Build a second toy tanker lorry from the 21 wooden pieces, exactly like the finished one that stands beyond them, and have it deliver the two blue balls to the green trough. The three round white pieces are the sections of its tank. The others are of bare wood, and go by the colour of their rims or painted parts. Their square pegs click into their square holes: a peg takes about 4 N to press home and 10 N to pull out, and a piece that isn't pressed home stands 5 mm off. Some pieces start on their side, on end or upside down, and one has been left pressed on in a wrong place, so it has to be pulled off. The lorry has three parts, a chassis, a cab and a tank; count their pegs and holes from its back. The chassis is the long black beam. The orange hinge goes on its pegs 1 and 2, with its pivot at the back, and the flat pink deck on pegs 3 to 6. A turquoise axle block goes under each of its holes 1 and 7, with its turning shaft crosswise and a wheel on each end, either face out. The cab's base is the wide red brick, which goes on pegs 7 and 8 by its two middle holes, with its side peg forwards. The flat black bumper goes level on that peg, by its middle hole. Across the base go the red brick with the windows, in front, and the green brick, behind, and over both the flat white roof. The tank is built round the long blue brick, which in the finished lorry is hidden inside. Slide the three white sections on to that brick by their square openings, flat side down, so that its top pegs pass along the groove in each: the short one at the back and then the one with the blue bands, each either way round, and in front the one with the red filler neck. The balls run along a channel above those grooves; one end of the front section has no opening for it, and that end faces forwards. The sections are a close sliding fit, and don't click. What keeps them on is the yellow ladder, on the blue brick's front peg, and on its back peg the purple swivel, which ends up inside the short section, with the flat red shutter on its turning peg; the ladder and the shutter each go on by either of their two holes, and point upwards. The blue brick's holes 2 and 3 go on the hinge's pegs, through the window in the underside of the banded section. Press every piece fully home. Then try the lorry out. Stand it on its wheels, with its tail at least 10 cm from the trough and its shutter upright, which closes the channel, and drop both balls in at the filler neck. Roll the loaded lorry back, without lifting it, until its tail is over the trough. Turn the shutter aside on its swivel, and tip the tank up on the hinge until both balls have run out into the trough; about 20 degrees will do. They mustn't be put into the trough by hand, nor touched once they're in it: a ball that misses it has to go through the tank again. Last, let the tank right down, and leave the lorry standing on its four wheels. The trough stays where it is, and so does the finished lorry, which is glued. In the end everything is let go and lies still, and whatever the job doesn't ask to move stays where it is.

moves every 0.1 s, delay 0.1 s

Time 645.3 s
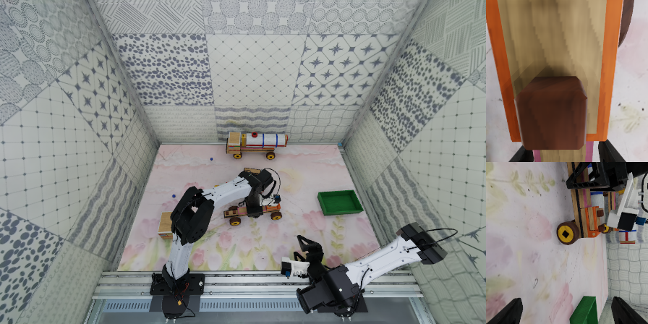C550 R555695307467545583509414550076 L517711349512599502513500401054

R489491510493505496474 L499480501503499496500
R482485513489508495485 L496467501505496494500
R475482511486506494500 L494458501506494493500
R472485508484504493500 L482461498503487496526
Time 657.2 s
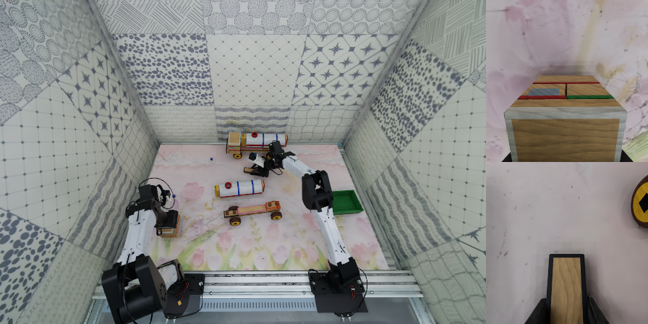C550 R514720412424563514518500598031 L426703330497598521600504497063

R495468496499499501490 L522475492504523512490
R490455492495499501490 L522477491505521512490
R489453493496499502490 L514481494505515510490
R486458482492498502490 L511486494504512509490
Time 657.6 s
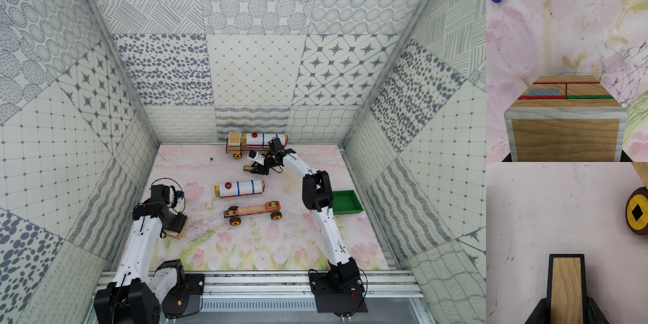C550 R514713413424563514518500598031 L435698328495597525596511473063

R485470467486498501490 L511490494504510508490
R482465461484497502490 L514490493505512509490
R484465468488498503490 L510492495505508507490
R484457466490498504490 L509493494505507506490
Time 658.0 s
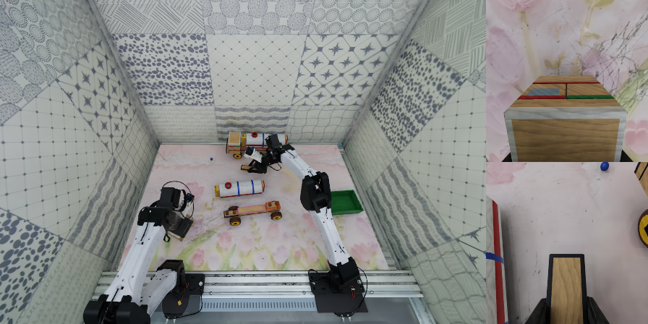C550 R510707407425566506517511598031 L441696326494596528589518458063

R485454463490498504490 L511493494506507506490
R485452458488498504490 L516492493507509507490
R487461464489498503490 L512492496507506505490
R488469460488498503490 L511493497507504505490
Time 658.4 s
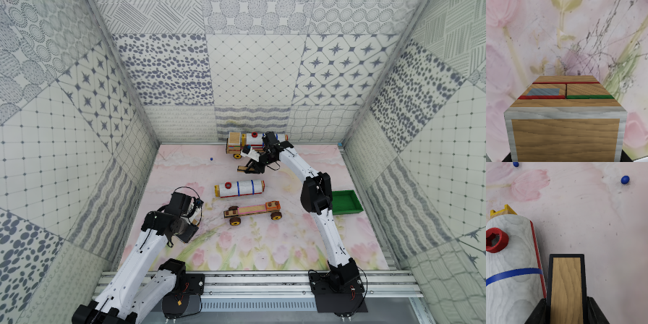C550 R505696397424565499516520597031 L448695323495595532580523444063

R489473456486498502490 L511494496508504505490
R489470451485498502490 L517493495509508505490
R490469460489498503490 L511492498508504504490
R490469458490498503490 L511492499509503503490
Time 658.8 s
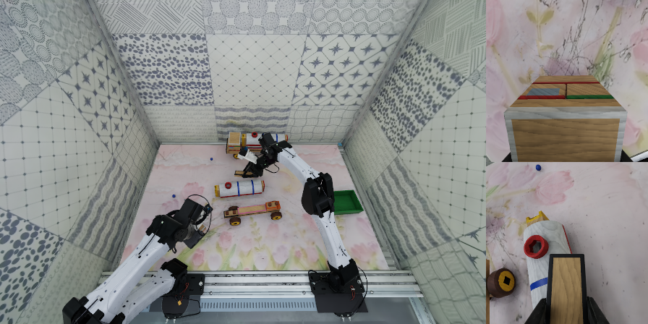C550 R502692386425566490515532594031 L455695320496593535571528435063

R492472456488498502490 L513492498510504503490
R493473450486499501490 L518492496511507503490
R493475459489499502490 L512492499510503502490
R494476456489499501490 L512492501511502502490
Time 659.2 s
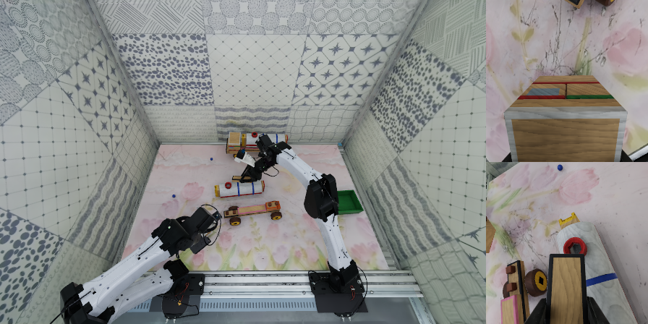C550 R501688377426566484515540590031 L461695317499592539562532428063

R495477455489499501490 L515492501511503502490
R497478449487498501490 L521492498512506502490
R497479457489498502490 L515492501511503501490
R498480457489499502490 L516491503512502499490
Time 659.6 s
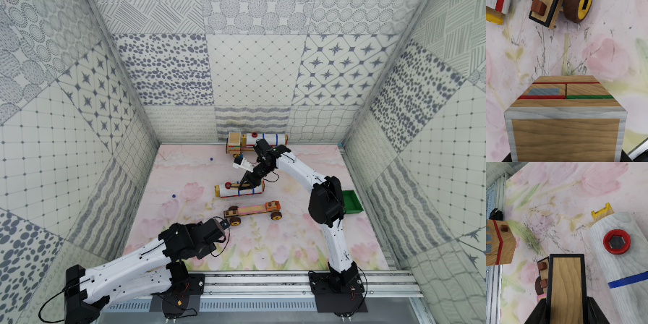C550 R499684363428565475516549586031 L469695313502590544550537422063

R500483454488499501490 L519490503513503498490
R500484448486499500490 L526490501514507498490
R498483458490499501490 L521490503512504497490
R500484458489499501490 L522489504513503496490
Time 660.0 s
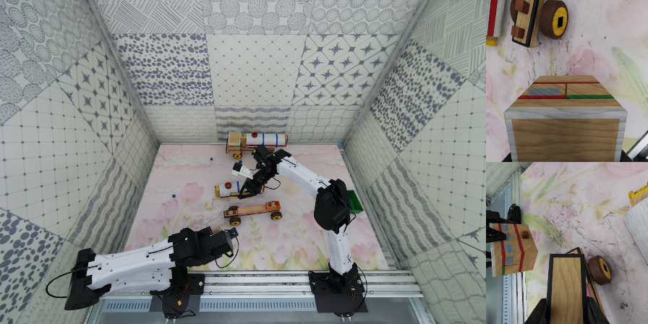C550 R499683351431565468517558580031 L475696310505588548540542418063

R503488456488499500490 L526487503513505494490
R505491450486499499490 L532487501514508494490
R503490458489499500490 L527487504513505494490
R504493459490499500490 L530486503513505493490
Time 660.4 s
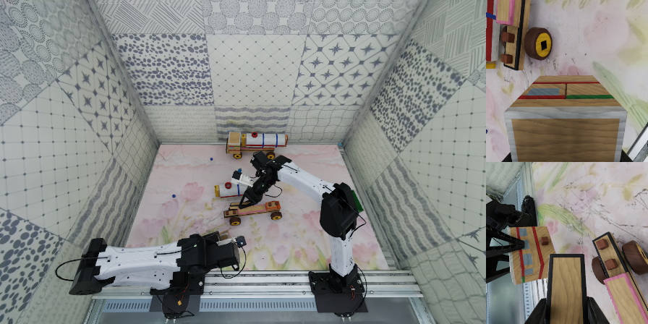C550 R501683339434564460519565573031 L483696307511585551531546417063

R507498459489499500490 L535484501514506492490
R510502454488499499490 L541483498514509491490
R508502461490499500490 L544480498513508490490
R505500471493499502490 L542477500513507489490
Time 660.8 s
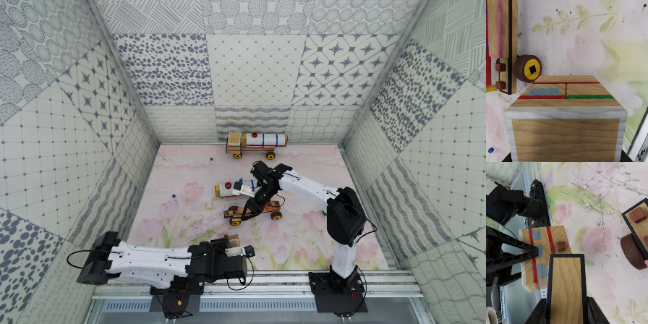C550 R504685329437563454523571567031 L490697304517582554522550416063

R503498481495500503490 L539475501512506488490
R503498484496500503490 L535475502511505488490
R503497485496500503490 L531475504510503489490
R501494487497499504490 L524476506509501490490
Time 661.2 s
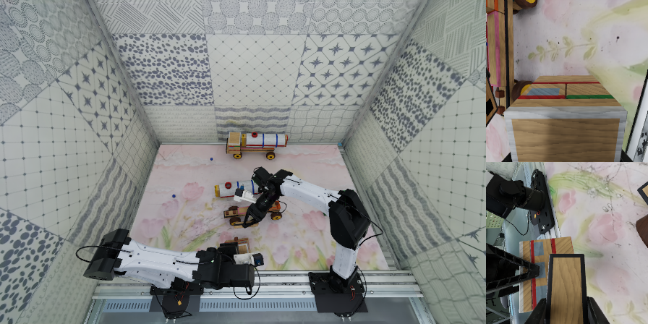C550 R505688324438562452525573563031 L499697302525579555515553417063

R501494487498499504490 L522476506509500491490
R501494487499499504490 L520476506509500491490
R501496485499499504490 L521477506509500491490
R501495486499499504490 L520477506508500491490
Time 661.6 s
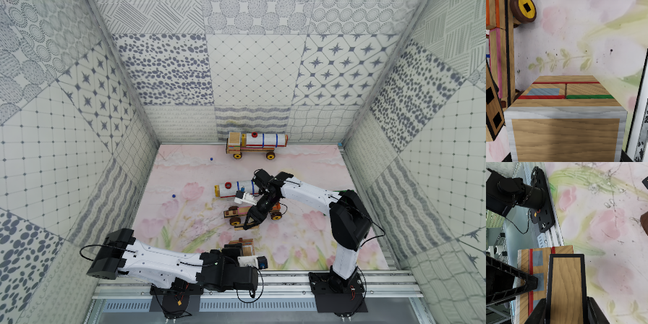C550 R506689323438562452525574563031 L502697301528578556513555417063

R501496487499499504490 L520476506508500491490
R501496488499499504490 L521476505508500490490
R501495489499499504490 L519476506507499491490
R500493490499499504490 L516477507507498491490
